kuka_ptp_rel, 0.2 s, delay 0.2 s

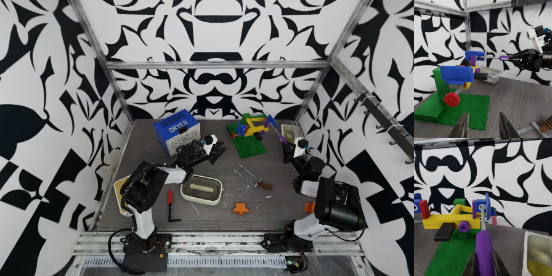R joints -20 90 26 64 -37 0, 402 -343 196, 96 29 1, 29 -96 2, 20. L joints -32 106 49 62 33 -3, 375 -29 212, 44 -90 6, -90 -44 0, 34. Camera -115 53 894, 62 -1 -78, 0 -100 0

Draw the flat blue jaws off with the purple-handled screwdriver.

R: PTP_REL {A1 0.69, A2 0.70, A3 0.65, A4 0.04, A5 0.68, A6 -0.02}
R: GRIP(0.0)
L: GRIP(34.1)
